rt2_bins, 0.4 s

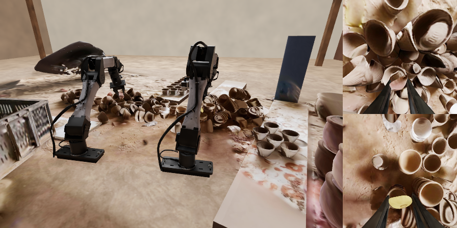R 394 -231 142, 7 37 -92, 100 -1 7, 42. L 551 281 114, 35 -4 -94, 38 -91 18, 29. Camera -603 -283 489, 91 17 -39, 18 -98 0

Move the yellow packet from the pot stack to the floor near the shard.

0 127 129 128 127 128 126 154 127 127 128 128 128 128 191
